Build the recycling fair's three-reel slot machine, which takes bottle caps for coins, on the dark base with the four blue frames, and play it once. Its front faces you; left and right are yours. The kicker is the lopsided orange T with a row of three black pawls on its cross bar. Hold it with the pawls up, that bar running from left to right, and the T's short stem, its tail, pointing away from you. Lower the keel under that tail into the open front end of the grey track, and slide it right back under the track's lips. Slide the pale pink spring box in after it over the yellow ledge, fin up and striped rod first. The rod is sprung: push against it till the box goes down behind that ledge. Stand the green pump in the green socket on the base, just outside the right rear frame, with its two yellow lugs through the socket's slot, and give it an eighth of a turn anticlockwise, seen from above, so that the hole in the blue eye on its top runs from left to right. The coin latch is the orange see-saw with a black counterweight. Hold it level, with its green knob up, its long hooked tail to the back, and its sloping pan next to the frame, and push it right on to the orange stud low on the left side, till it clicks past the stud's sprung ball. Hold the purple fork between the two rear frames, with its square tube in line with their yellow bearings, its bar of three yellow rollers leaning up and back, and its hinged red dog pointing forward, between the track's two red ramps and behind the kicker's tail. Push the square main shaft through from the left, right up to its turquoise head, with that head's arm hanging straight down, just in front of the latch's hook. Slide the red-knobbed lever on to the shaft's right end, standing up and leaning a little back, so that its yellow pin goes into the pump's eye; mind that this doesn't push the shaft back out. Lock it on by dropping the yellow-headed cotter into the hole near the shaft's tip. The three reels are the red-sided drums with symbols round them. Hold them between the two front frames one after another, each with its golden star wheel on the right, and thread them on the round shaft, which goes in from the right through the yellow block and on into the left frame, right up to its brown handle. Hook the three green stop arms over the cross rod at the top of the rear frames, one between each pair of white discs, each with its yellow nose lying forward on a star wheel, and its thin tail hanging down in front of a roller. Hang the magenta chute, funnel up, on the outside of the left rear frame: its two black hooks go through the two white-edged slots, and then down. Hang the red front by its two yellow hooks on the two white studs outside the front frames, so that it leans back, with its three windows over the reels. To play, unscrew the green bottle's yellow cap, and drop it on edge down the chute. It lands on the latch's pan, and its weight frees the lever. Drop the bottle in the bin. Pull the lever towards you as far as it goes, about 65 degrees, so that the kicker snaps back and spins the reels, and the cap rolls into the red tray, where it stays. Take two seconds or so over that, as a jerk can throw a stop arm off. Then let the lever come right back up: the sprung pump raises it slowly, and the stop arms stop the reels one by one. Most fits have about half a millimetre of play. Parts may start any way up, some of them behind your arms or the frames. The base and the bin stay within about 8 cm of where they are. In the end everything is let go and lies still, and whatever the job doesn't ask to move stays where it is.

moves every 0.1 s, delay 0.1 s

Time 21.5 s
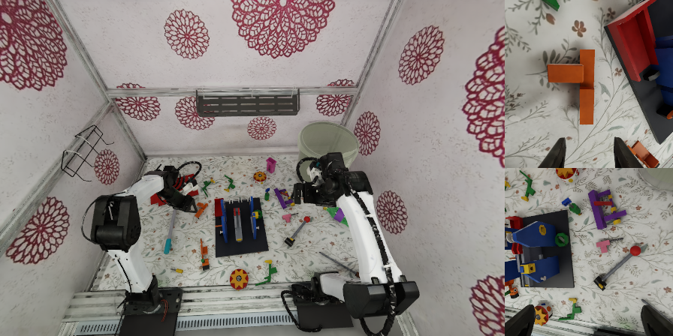C549 R549655343475589537597526504096 L434706360542591498582461458040

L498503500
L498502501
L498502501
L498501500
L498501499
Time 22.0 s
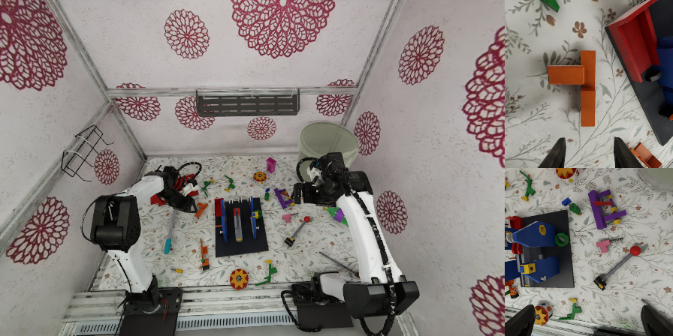C549 R549655343475589537597526504096 L434707360542591499582462457040

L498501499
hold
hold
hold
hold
